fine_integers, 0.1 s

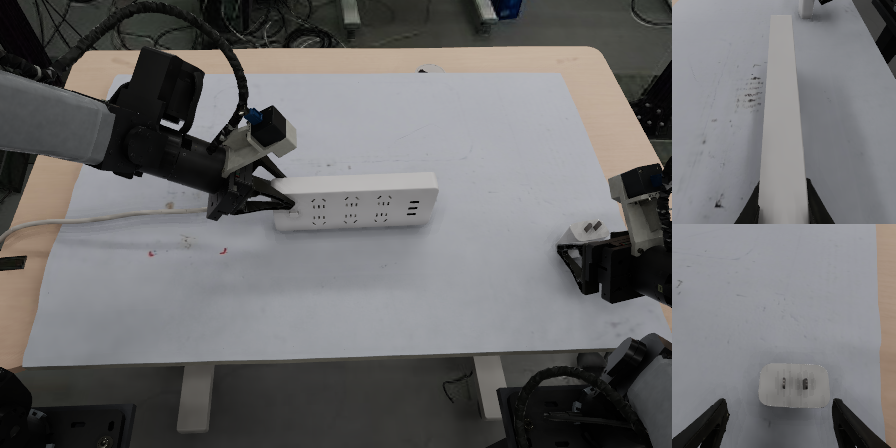R 205 -353 50, 73 17 -66, 21 -98 -2, 75. L 280 38 74, 1 -83 -55, -100 -1 1, 26. Camera -83 -2 566, 54 -4 -84, -4 -100 2
20476,-35296,5047,-27608,-2742,-12358,7543,27963,3809,7449,16412,-16103,8726,2598

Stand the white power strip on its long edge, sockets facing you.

21341,-36259,4165,-28104,-2298,-12523,7428,27969,3719,7174,16344,-16072,8806,1358
